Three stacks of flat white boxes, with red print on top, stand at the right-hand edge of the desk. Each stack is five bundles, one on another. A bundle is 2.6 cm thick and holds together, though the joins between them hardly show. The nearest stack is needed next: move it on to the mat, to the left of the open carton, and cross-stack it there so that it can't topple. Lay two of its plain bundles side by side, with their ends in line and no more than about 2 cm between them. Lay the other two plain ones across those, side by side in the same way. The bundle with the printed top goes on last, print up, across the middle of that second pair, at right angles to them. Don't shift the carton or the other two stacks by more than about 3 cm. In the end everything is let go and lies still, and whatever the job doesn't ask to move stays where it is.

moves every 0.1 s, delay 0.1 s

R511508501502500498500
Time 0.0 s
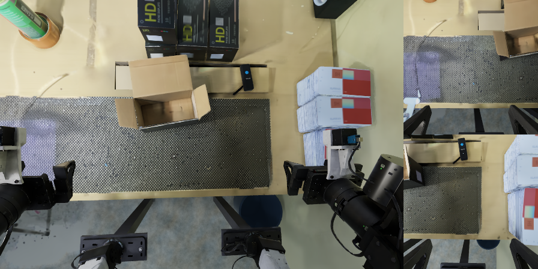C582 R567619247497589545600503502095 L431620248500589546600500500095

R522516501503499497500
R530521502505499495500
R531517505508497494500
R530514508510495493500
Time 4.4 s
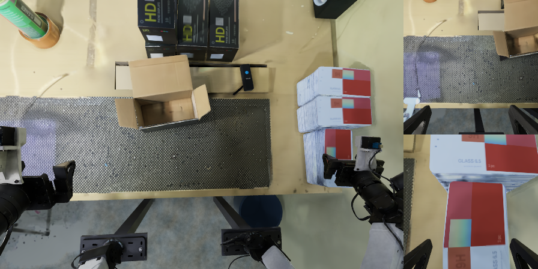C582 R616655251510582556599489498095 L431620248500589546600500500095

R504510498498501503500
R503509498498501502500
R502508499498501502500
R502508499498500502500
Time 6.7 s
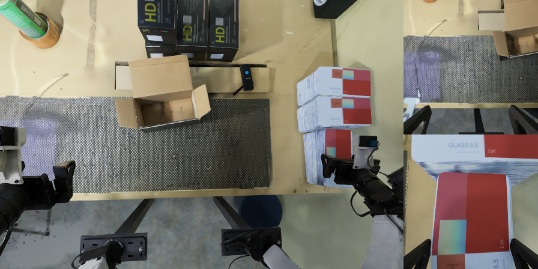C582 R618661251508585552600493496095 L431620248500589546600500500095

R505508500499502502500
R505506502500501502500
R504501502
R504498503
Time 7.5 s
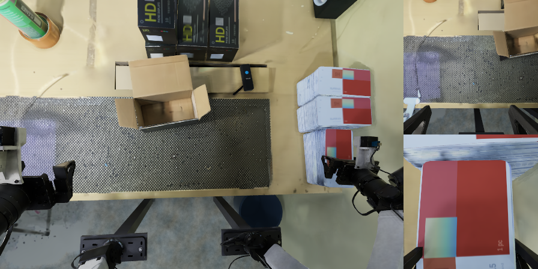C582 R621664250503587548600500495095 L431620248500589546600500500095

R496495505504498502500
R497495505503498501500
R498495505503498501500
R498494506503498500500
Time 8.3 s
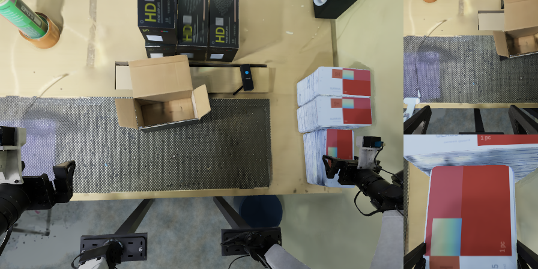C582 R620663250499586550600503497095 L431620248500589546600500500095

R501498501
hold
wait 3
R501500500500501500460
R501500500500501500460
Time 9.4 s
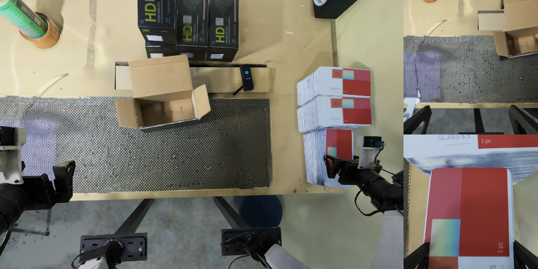C582 R620663250499586551600503497089 L431620248500589546600500500095

hold
R499486497503501496490
R498472493506502492490
R484471492507508493490
R473473492507513494490
R465486496505517498490
R461496501504518501490
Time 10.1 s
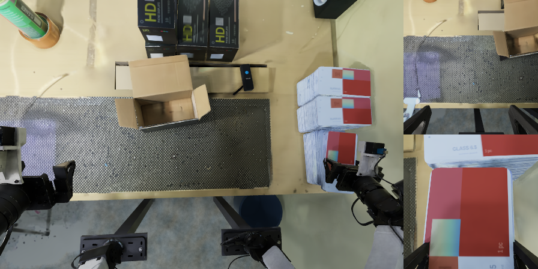C582 R614656247507583555600498491089 L431620248500589546600500500095

R464503503504520502490
R468504502504522502490
R471505504505524501490
R473506507506524501490
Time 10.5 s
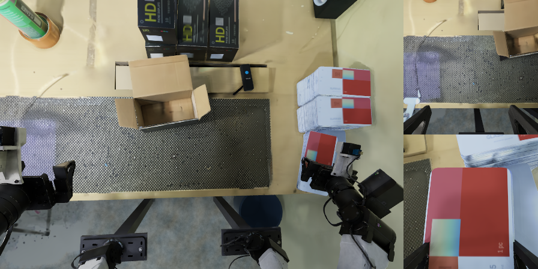C582 R598658247510584553598502478089 L431620248500589546600500500095

R475509509506526501490
R478512510506527501490
R481513511507528500490
R483514512508528500490
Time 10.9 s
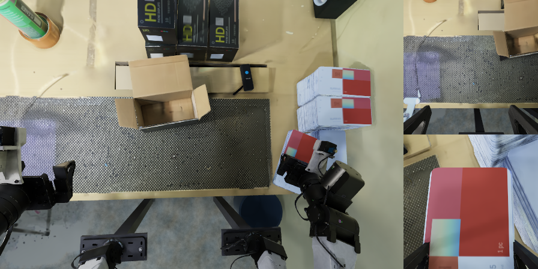C582 R584665249515585550593506463089 L431620248500589546600500500095

R485514514509529499490
R485515516510528499490
R484517517509528499490
R484518516509529500490
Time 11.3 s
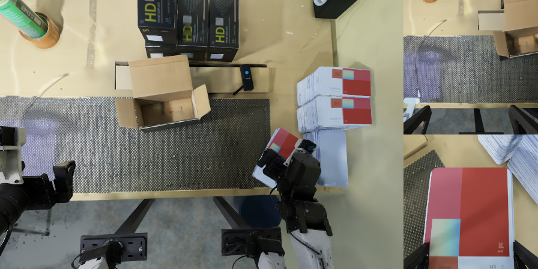C582 R573672251522585547584508447089 L431620248500589546600500500095

R482514517509525499490
R480511517509521498490
R481509517508516496490
R485506517507512495490
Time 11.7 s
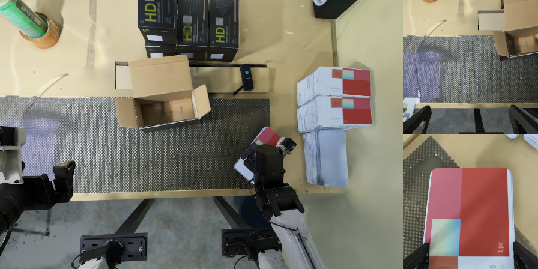C582 R562680254527586543575509435089 L431620248500589546600500500095

R493499517508510495490
R501499515506509494490
R506501513503507493490
R508504510501506493490
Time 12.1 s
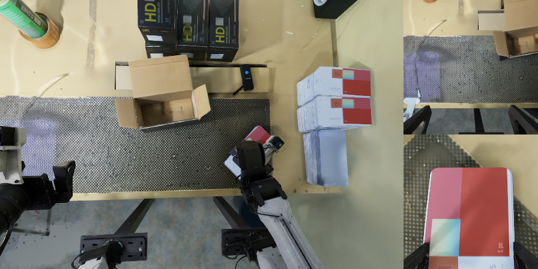C582 R557685256529587541572508431089 L431620248500589546600500500095

R508501508502505493490
R508499507502504493490
R507500507502503494490
R507502506500503494490
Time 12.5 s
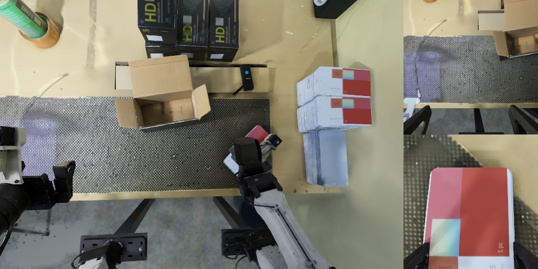C582 R557687257532587538571505429089 L431620248500589546600500500095

R506505504499502494490
R506507502498502495490
R505509500498502496490
R504508498498502497490
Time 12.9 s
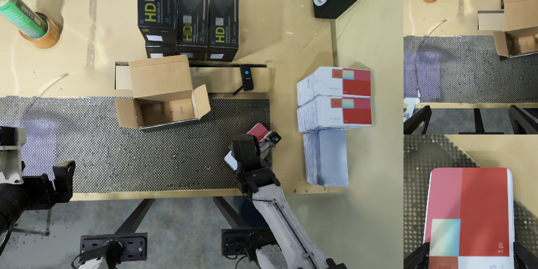C582 R558688259535586537570503429089 L431620248500589546600500500095

R503508497498501497490
R503508496498501498490
R503508496498501498490
R503508496498501498490
R503508496498501498490
R503508496498501498490
R503508496497501498490
R503508496498501498490
R503508495497501498490
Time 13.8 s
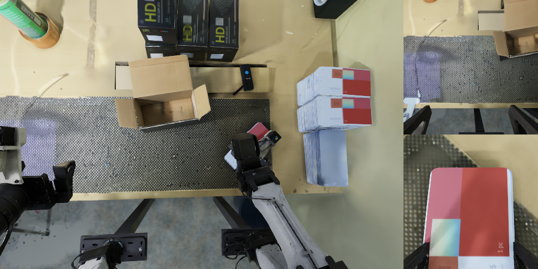C582 R558688259535586538570502429089 L431620248500589546600500500095

R503508495498501498490
R503508495498501498490
R503508495498501498490
R502504497499501499514
R500500500500500500506
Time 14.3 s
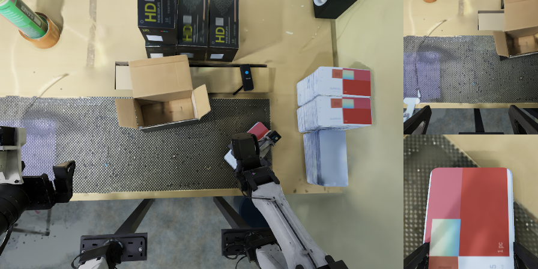C582 R558688259535586538570502429089 L431620248500589546600500500095

R500487500505500501505
R500472501510500502500
R501456501516500503500
R502447500520501503500
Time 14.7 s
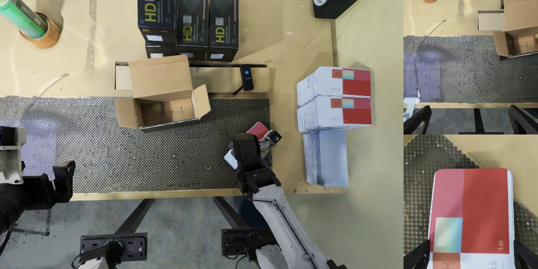C582 R557685260533585541570507429094 L431620248500589546600500500095

R514456496513495499500
R527470491505489495500
R536480488498484491500
R537483487496479489500
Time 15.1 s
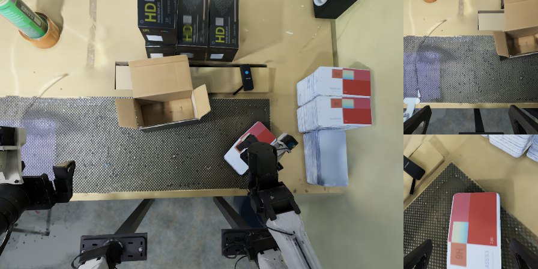C582 R562671260530578554572519433094 L431620248500589546600500500095

R533481489495476489500
R531482488495474488500
R529483488494473488500
R528482489494471488500
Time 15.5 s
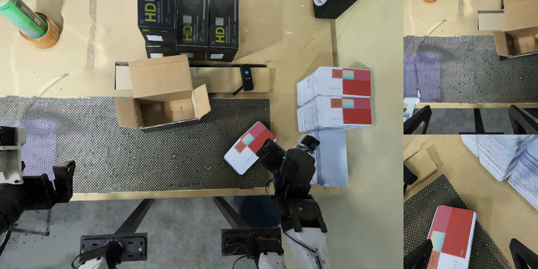C582 R575666257527578557583511445094 L431620248500589546600500500095

R528481491494470488500
R527477494496469487500
R527476496498470488500
R527479496498472489500
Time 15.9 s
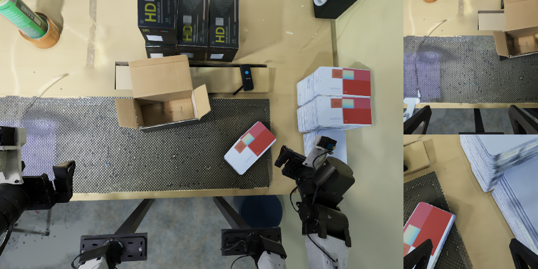C582 R588662254522579557593500464094 L431620248500589546600500500095

R528483497497473490500
R529487497497473490500
R529490497497473490500
R528491497497473490500
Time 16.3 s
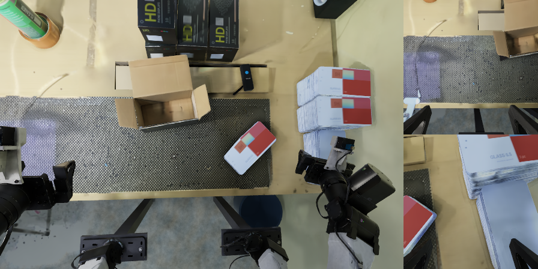C582 R600658252517579559598492483094 L431620248500589546600500500095

R516492499499477492500
R513495500499484495500
R511497499499490497500
R514498499499494499500
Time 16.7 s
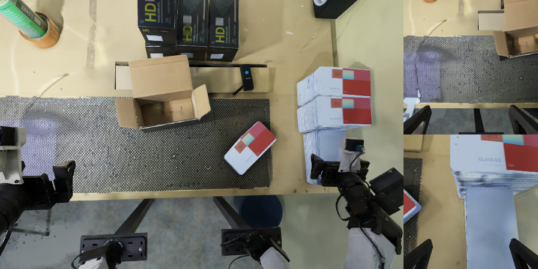C582 R609658252511580559599486500094 L431620248500589546600500500095

R511497498500496499500
R508497498500497500500
R506497499500498500500
R508497499500499501500
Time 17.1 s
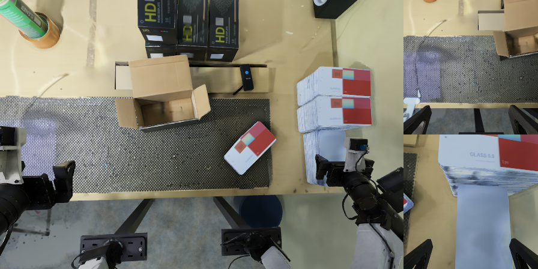C582 R613659251511581558599486501094 L431620248500589546600500500095

R508498499500500501500
R507498499
R506498499500500501500
R507497499
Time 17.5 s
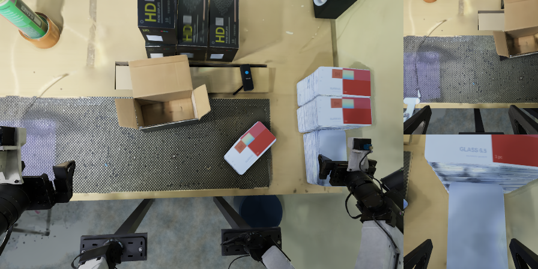C582 R616661251511582556599487500094 L431620248500589546600500500095

R505496500
R502495499
R499494500
R499494500
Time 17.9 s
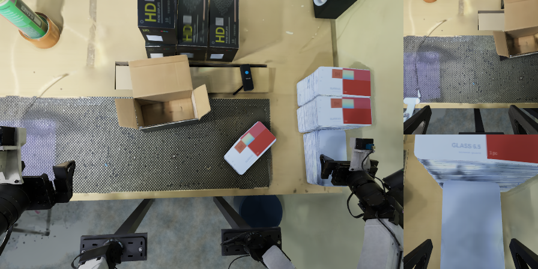C582 R618661251511582556599487499094 L431620248500589546600500500095

R499494500
R499494500
R499494500
R498496500
R498497500
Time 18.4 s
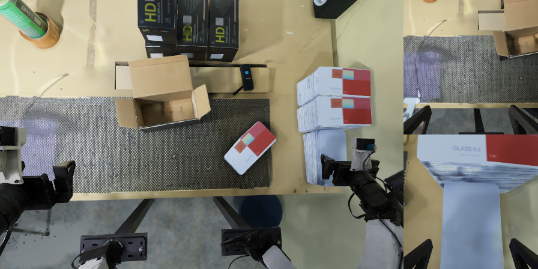C582 R618661251510582557599488500094 L431620248500589546600500500095

R499498500
R500497500
R500497500
R500497500
R500497500
R500498500
hold
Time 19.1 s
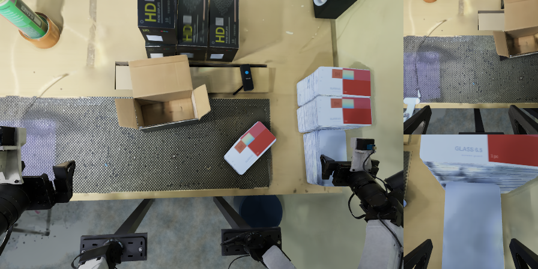C582 R617660251510582557599488500094 L431620248500589546600500500095

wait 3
R501511501498501503500
R501520501496501505500
R501525501495501506500
R501527501495501506500
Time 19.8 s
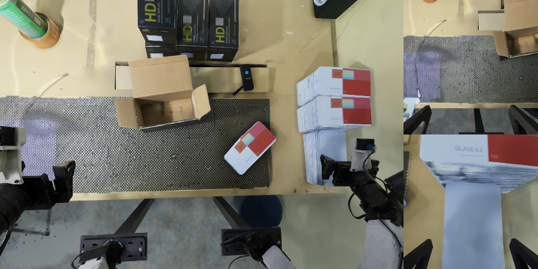C582 R617661251509582556599489501094 L431620248500589546600500500095

R501524501495501506500
R502517500497501504500
R502513500497501503500
R502509501
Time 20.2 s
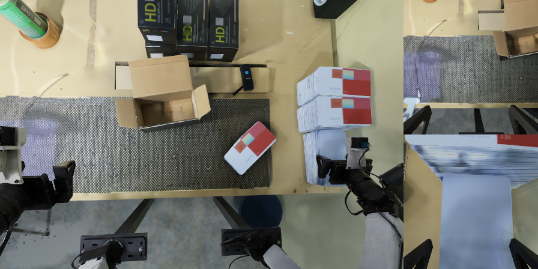C582 R617666251506585553600493501094 L431620248500589546600500500095

R501508501
R505509500
R509510500498502502500
R510508500498503502500
R509509499498503502500
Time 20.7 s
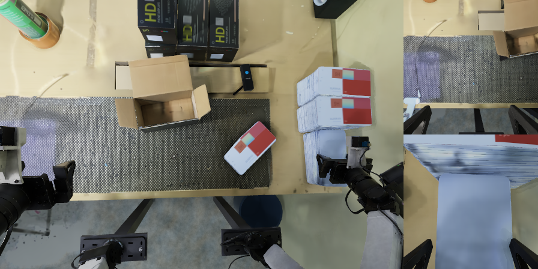C582 R619667251505585553600494500094 L431620248500589546600500500095

R506512498498502502500
R505514498497502503500
R504511499498502502500
R504509499
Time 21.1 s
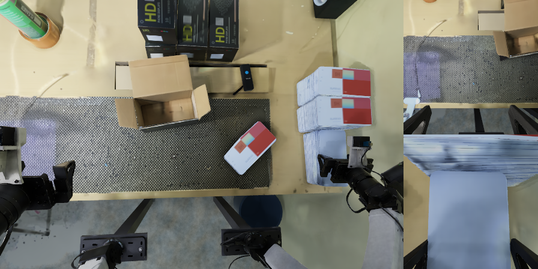C582 R620669251505586551600495499094 L431620248500589546600500500095

R503505499500501504500
R502503500500501508500
R501503500500501508500
R499504500500500506500
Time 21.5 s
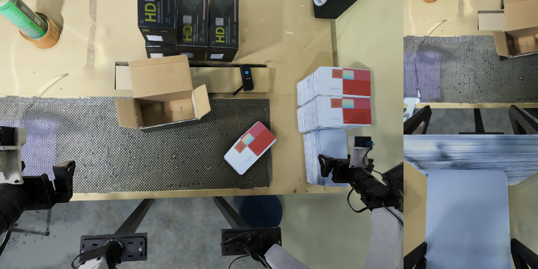C582 R621669251503586551600498499094 L431620248500589546600500500095

R497505499500500504500
R497505499499500504500
R497506499499500503500
R497506499499500503500
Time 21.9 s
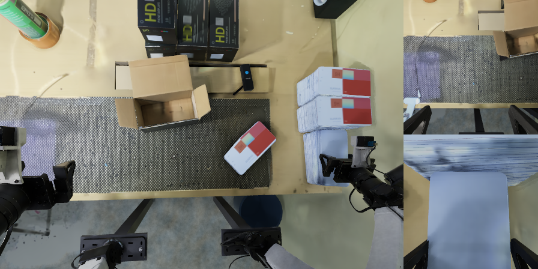C582 R621668251501585552600500498094 L431620248500589546600500500095

R497506499
R498505498
R499503499
R499502499
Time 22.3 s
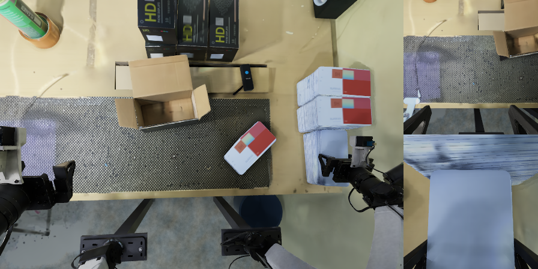C582 R621669251499586552600502499094 L431620248500589546600500500095

hold
hold
hold
R499501500500500500460
R499501500500500500460
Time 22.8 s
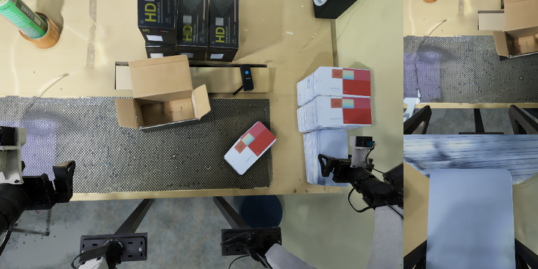C582 R621670251499586551600502498092 L431620248500589546600500500095

R499501500500500500460
R499501500500500500460
R499501500500500500460
hold
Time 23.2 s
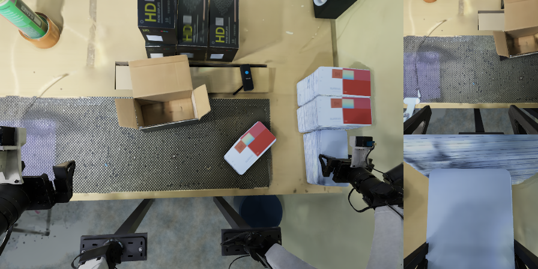C582 R621670251499586551600502498090 L431620248500589546600500500095

hold
R498487496503501497490
R497473492505502493490
R484471491505504493490
R475470494506506493490
R469477499505507495490
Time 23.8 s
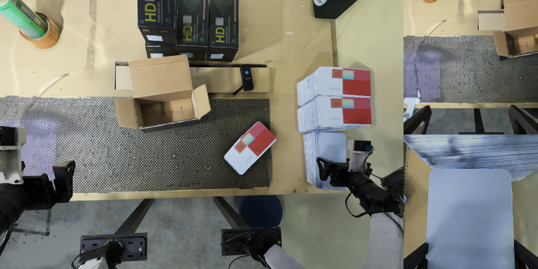C582 R617667248501585552600501496090 L431620248500589546600500500095

R465485504504507496490
R467490506504508497490
R469491506504510497490
R471489506505510496490
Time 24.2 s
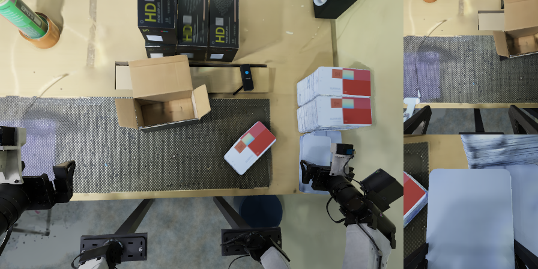C582 R601667246501586552600503493090 L431620248500589546600500500095

R473488508506510495490
R473488508506511495490
R473489509506512496490
R473489509506513497490
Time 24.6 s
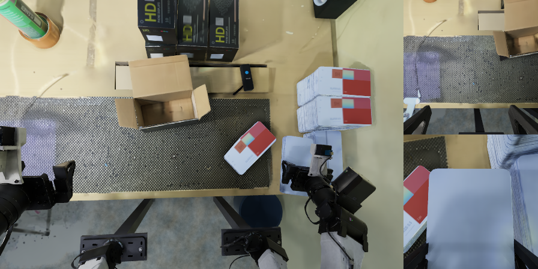C582 R587669245503586550599504488090 L431620248500589546600500500095

R473490509507514497490
R473490509507514497490
R473490510508515497490
R474489511508515497490
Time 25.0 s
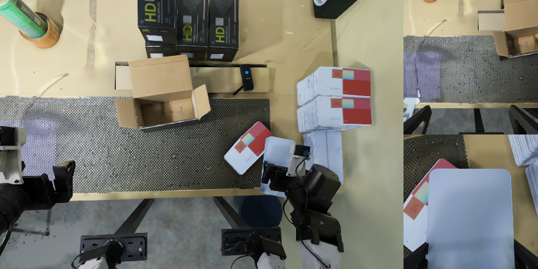C582 R572671244504587549598505483090 L431620248500589546600500500095

R474489511509516497490
R475489512509516498490
R474489512509517498490
R474490513510517499490
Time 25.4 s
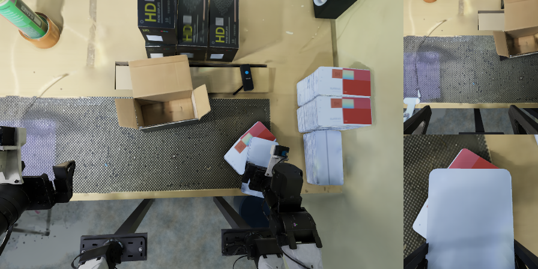C582 R558672244506588547597505477090 L431620248500589546600500500095

R472492512509517499490
R472492513509518499490
R471490515510518500490
R470487517511518500490
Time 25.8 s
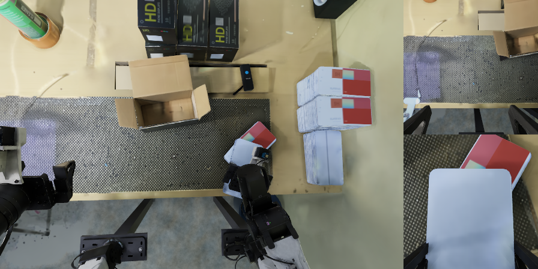C582 R545676242509589545595505470090 L431620248500589546600500500095

R469484520513517501490
R467485519512516501490
R466487518512515500490
R465489517511514500490
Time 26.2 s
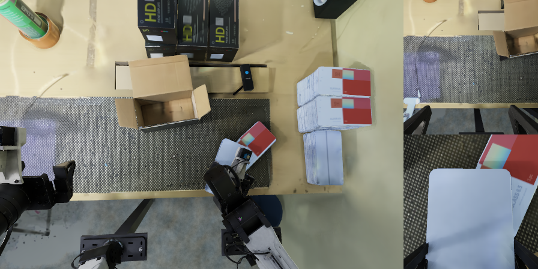C582 R533678242512589545592506462090 L431620248500589546600500500095

R465490517511514501490
R466491516511513500490
R465492515511511500490
R466496512509508499490
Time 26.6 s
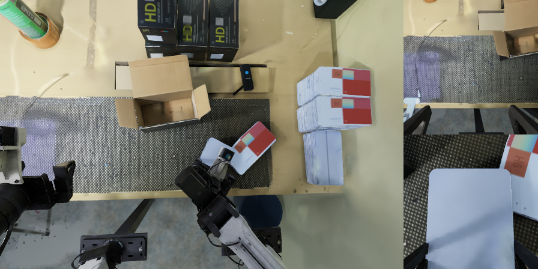C582 R520680243515588546589508455090 L431620248500589546600500500095

R471499511507506498490
R481497511507505497490
R491497512506505496490
R497498513506504494490
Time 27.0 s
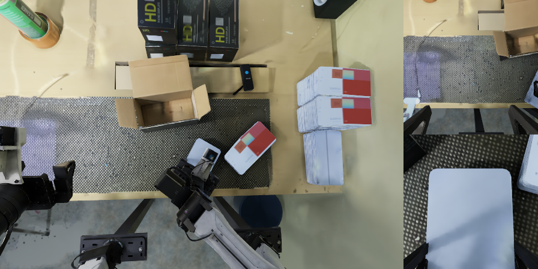C582 R510685243517588544587507452090 L431620248500589546600500500095

R500499513505503493490
R501496512506501493490
R501496510505501494490
R501498508504501495490
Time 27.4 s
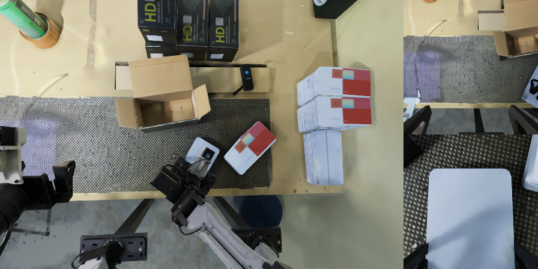C582 R510688244521587544587504450090 L431620248500589546600500500095

R500500508503501495490
R500502506502500495490
R500505505501500495490
R500506504500500496490
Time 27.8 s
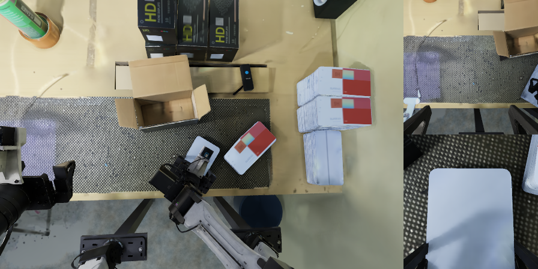C582 R510688245524586545586502450090 L431620248500589546600500500095

R500506503499500496490
R501506502499500496490
R502506501499500496490
R503506500499500496490
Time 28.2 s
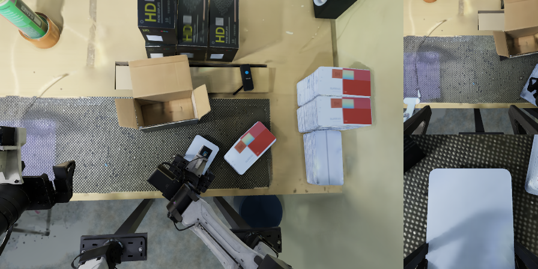C582 R509688246525586545586502449090 L431620248500589546600500500095

R503506500499500496490
R503506500499500497490
R503505500500500497490
R503506500499500497490
R503505500499500497490
R503505500499499497490
R503505499499499497490
R503505499499499497490
R503506499499499497490
R502503500500500498514
R500500500500500500506
R500487500503500503505
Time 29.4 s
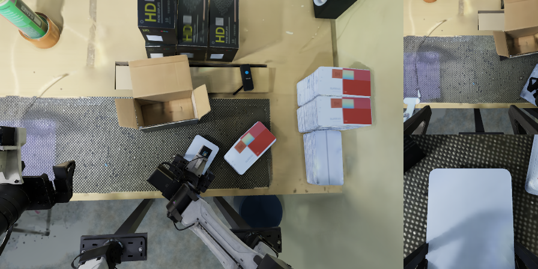C582 R509689246525586544586501449092 L431620248500589546600500500095

R500471502507500507500
R501455503511500510500
R499443506515501513500
R500454506513501510500
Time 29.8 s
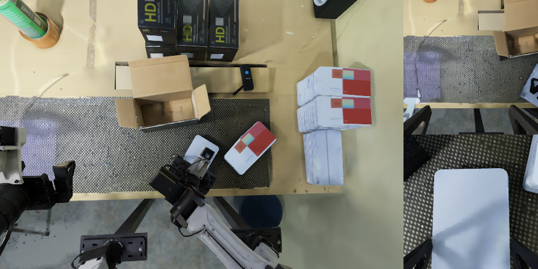C582 R508683245518586547586510450094 L431620248500589546600500500095

R517472503508498503500
R534486501504496496500
R544488502503494494500
R544482506504492494500
